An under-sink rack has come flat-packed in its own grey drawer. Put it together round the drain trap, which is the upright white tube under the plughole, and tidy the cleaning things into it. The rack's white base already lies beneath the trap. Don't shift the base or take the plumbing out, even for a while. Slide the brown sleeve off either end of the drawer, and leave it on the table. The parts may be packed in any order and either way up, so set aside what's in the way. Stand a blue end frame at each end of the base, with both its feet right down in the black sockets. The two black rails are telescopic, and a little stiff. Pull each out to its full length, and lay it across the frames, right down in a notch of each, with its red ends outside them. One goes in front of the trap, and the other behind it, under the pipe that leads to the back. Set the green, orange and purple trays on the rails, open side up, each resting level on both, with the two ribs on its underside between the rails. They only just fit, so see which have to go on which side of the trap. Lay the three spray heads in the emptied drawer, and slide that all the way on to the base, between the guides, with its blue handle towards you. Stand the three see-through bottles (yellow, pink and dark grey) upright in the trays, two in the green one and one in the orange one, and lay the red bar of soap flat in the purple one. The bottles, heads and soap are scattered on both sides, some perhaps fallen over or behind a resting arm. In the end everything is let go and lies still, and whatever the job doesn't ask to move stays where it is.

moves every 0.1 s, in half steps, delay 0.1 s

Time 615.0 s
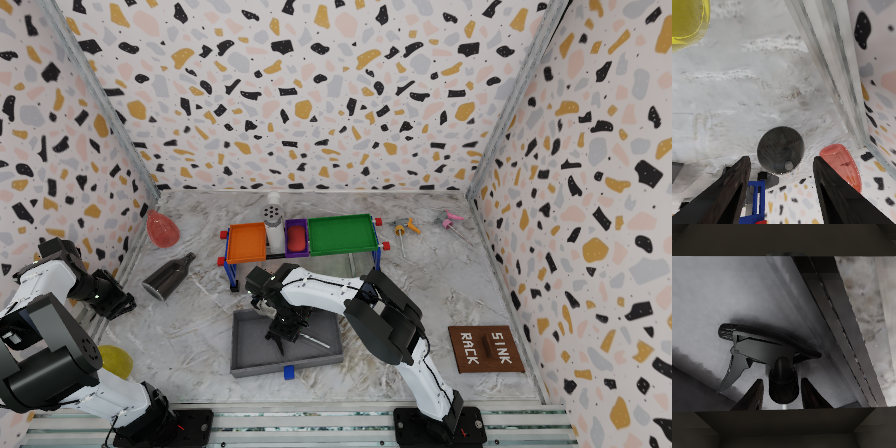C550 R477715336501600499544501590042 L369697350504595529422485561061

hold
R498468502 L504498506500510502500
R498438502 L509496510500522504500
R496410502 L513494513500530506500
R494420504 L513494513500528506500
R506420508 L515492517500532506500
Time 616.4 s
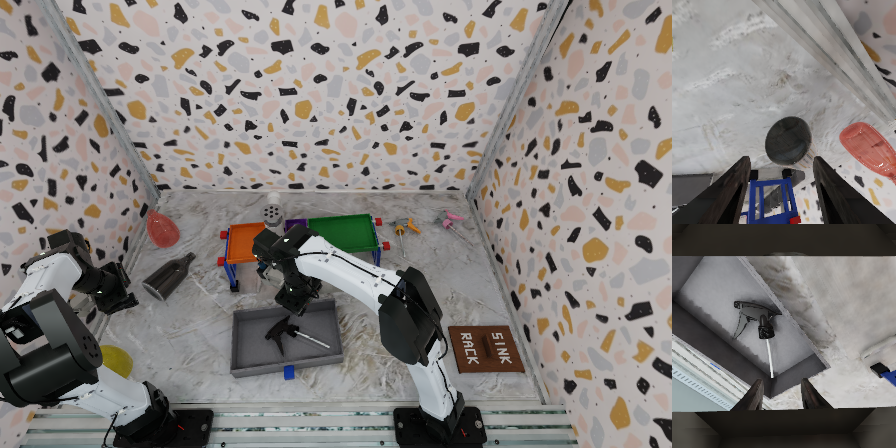C550 R484688342499600500551500586042 L372695353506596528447479582061

R555482547504520500500 L519494519500536504500
R567486554504522500500 L523492523500542504500
R555490547504518500500 L519492521500534504500
R557488547506518500500 L519494519500536504500
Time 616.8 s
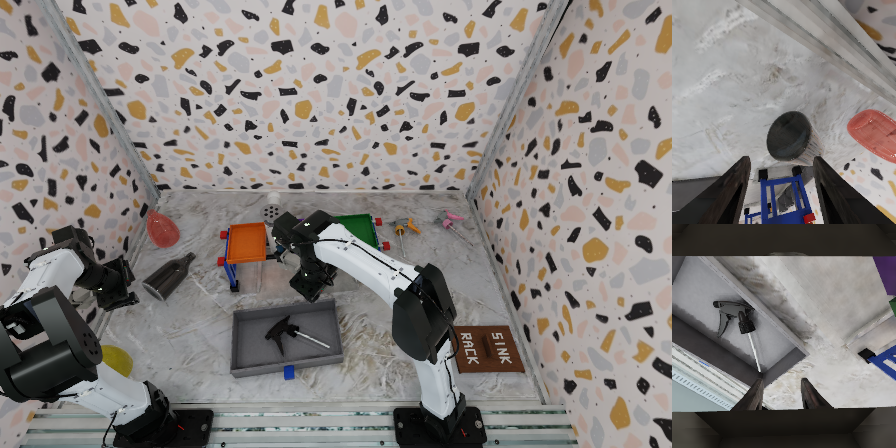C550 R493684349498600502560500580042 L373695355508596527460478589061

R557486549506518502500 L521494519500538504500
R565484556506520502500 L523494521500542504500
R553488549504516502500 L519494519502534504500
R555488551506516502508 L519494519502536504500
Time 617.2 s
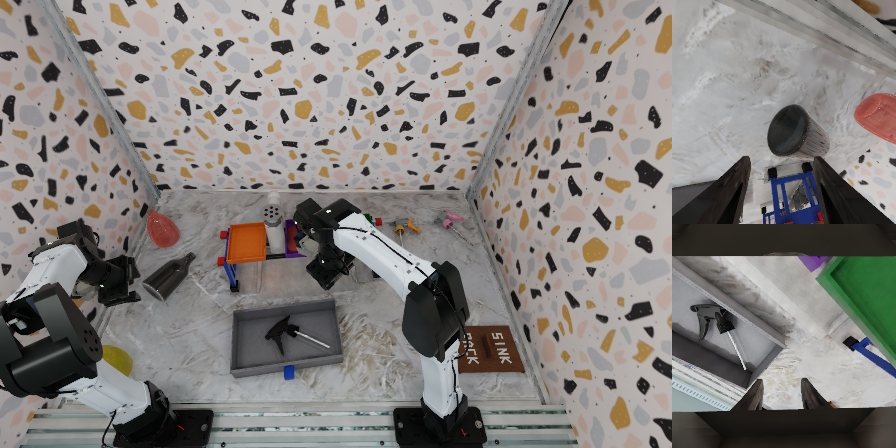C550 R502682356497600504569499573042 L375694357509596526474477594061

R555484551506516502508 L521494521500538504500
R561478559508520502505 L523492525500542504500
R549480549508516502500 L521494521500534502500
R551476555508516504500 L519494517500534504500
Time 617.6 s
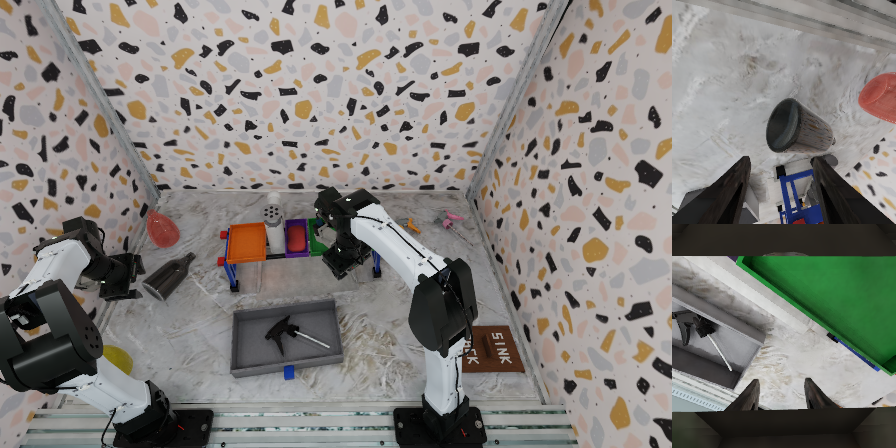C550 R511681363497600505576499565049 L377694359510596525488476596061

R553474557508516504500 L521494517500536504500
R562472565510518503500 L523492523502542504500
R549480553508516504500 L519494521502534504500
R549488553504516502500 L519494519500536504500
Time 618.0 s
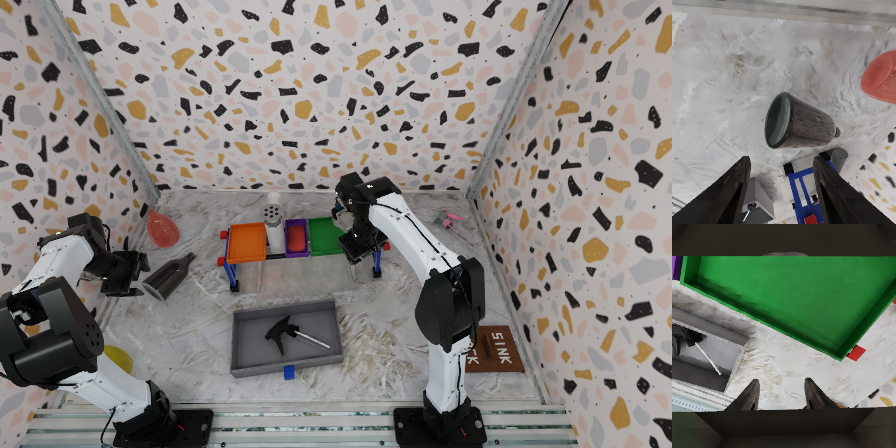C550 R520676370496599510582498557050 L378693360511596524502476597061

R551490555504516502500 L521494519500538504500
R560488567504518502500 L521494523500542504500
R551502555500516500500 L519496519500534504500
R551510555498516500500 L519496517500534504500
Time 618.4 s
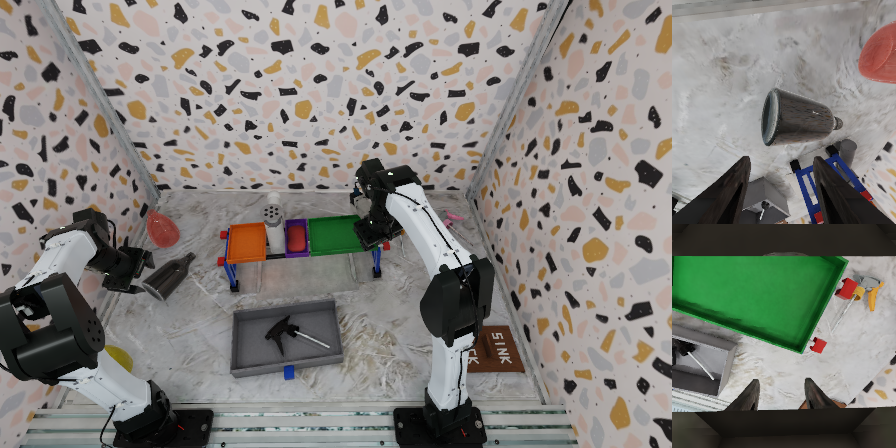C550 R529671377495599514588497548050 L380693363512597523517476596061

R553514557498516500500 L519496517500536504500
R560508567500520502500 L519494521500542506500
R549510557500516502500 L517496519500534504500
R549522559500518502500 L517496517500536506500
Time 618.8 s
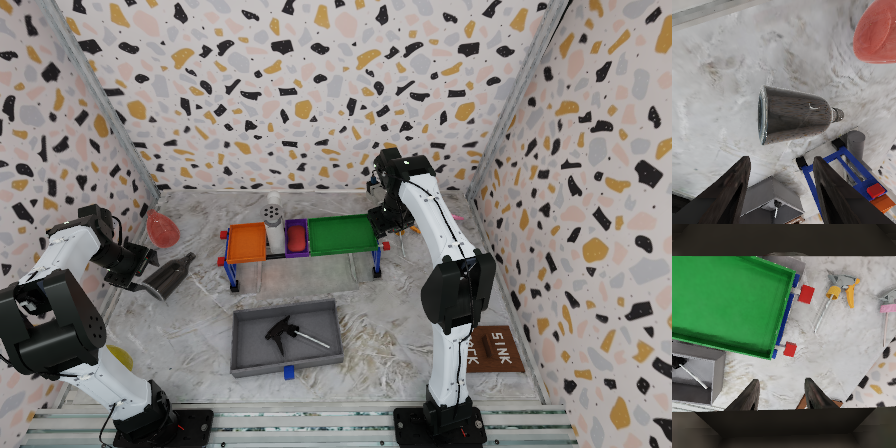C550 R537670385496599516592497539050 L382692364513597521530476592061

R545534562500520502500 L517496517500538506500
R550542575502524504500 L519496519500542506500
R538540564500520504500 L515496517500534506500
R538548568502522504500 L517498515500534506500
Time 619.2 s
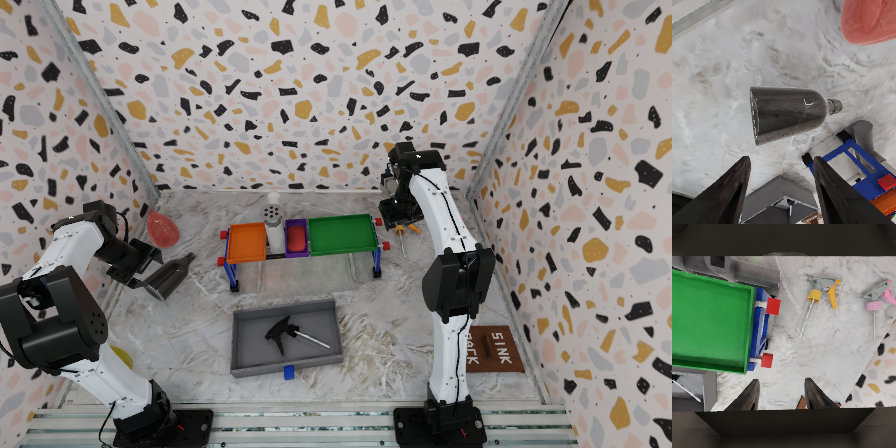C550 R545672392498598517595497531050 L383692366514597520544476587061

R530556572504522504500 L515496517500536506500
R533568582506524506500 L517496521500540506500
R526560571506520504500 L515498517500534506500
R530564572506524506500 L515498515500536506500
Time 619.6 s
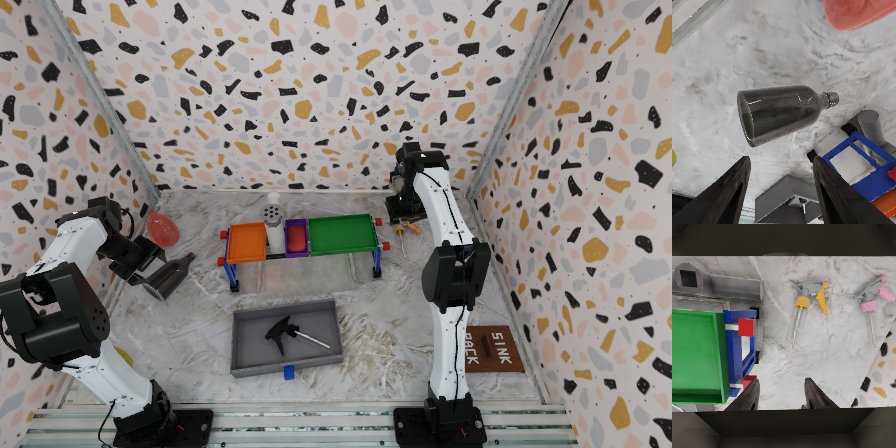C550 R550678400498598518598498521050 L384691368514597518556477580061

R528564577508526506500 L515498515498538506500
R531570588510530505500 L515496521500542506500
R526564573508524504500 L515498517500534504500
R524574565506520504500 L517498515500536504500
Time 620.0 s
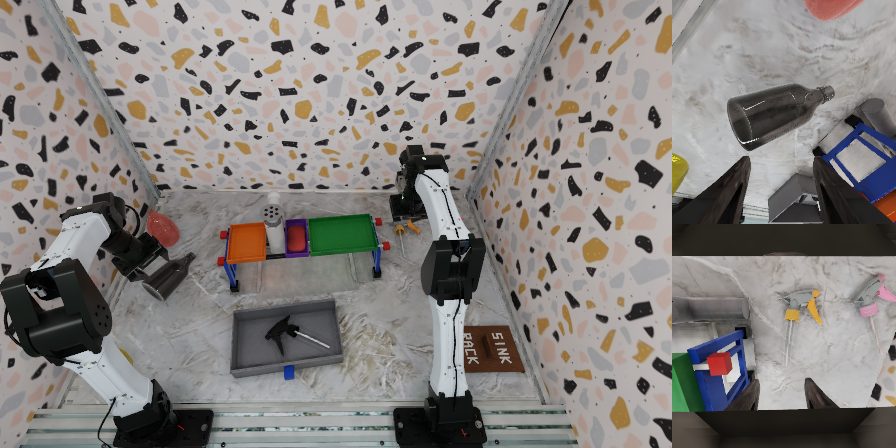C550 R553685408499598521599499510050 L385691370513598517567479571061

R523580561506516504500 L517498515498538506500
R522590567506514502500 L517498521500542508500
R521582555504510502500 L522498529500550508500
R516562541502508502500 L524498531501556510500
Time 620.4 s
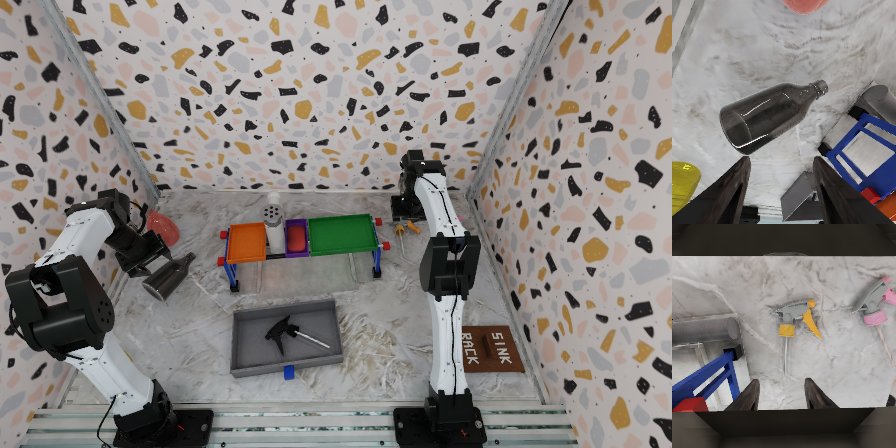C550 R555694414499598522600500504050 L386690372513598515578481560061

R512532529504506502500 L524498537501562510500
R509518526506504502500 L524498535499564510500
R509520524504504500500 L522500533499564510500
R509522522 L520500531499564510500
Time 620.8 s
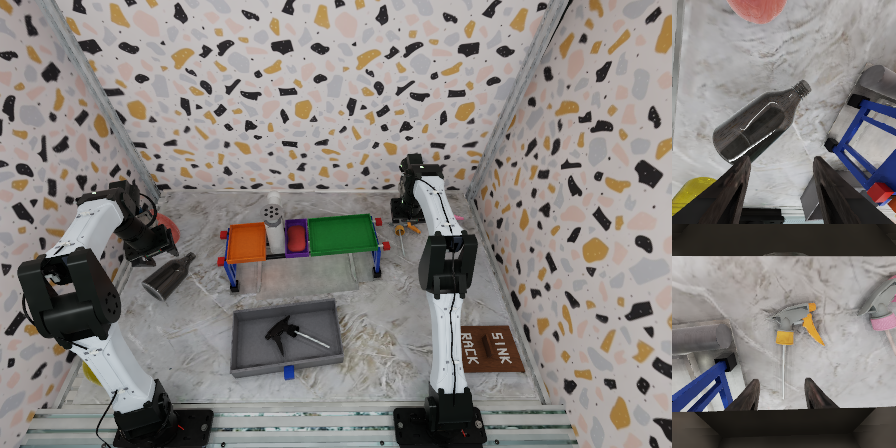C550 R556697416499597522600500503050 L389689377511599513591485537061

R509522518 L520502529499564510500
R507520510 L518502531499566510500
R504512504 L518504531499566510500
L518506529499566510500
